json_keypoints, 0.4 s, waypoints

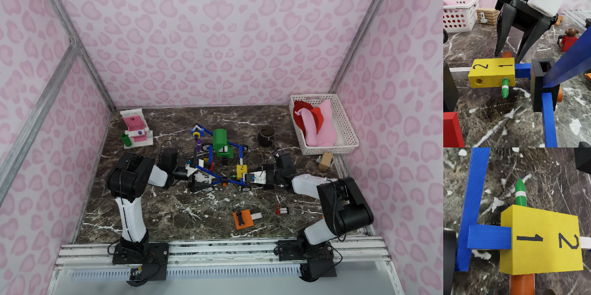R 293 -133 51, 39 63 -67, 87 -2 49, 34. L 290 51 73, -1 -98 -19, -100 1 0, 87. Camera -178 11 986, 55 -1 -83, -2 -100 0
{"right": {"points": [245.9, -209.5, 131.5, 269.2, -132.7, 38.3, 316.3, -134.0, 64.7]}, "left": {"points": [292.0, 169.2, 94.7, 236.8, 52.0, 72.3, 344.2, 50.5, 72.7]}}

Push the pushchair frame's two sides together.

{"right": {"points": [237.4, -221.5, 144.2, 261.3, -144.0, 51.8, 307.8, -145.0, 78.5]}, "left": {"points": [292.1, 169.1, 94.8, 237.4, 52.0, 72.4, 343.6, 50.5, 72.7]}}
